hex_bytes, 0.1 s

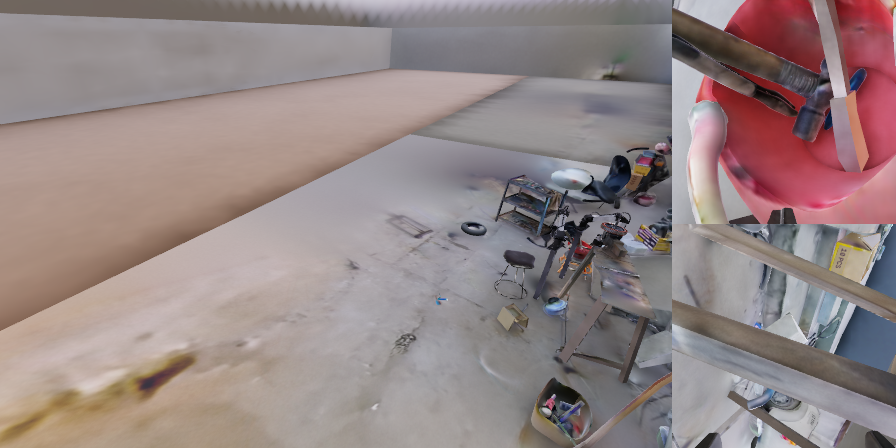R 2448 1919 2948, 61 43 -67, 47 -87 -13, 69. L 2902 2063 3185, -21 65 73, 88 45 -15, 0. Camera 2513, 0 49 87, 100 0 0

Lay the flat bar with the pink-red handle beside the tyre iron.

7FC802801800800800413800800800800800800FFF
